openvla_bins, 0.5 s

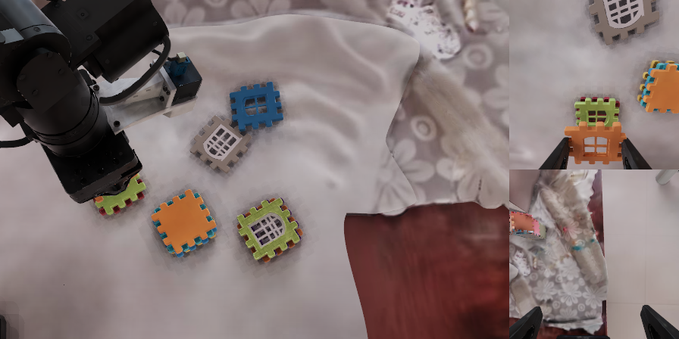R 439 -279 495, 0 -10 99, 99 -14 -2, 95. L -146 -4 715, 7 34 94, 50 80 -32, 50. Camera 711, -9 -35 -93

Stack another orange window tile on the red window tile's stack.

128 128 128 128 128 128 255 129 135 142 128 129 128 107
